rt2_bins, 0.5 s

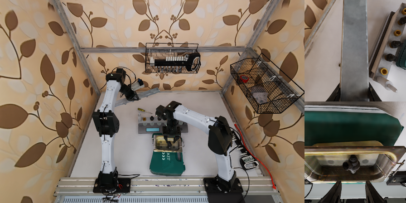R 212 -28 123, -29 0 -96, -4 -100 1, 40. L 482 186 223, 22 -52 -82, -91 -42 3, 38. Camera -144 71 879, 67 1 -75, 0 -100 -1

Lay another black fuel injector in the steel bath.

0 127 128 130 128 128 129 154 128 128 128 128 128 128 255
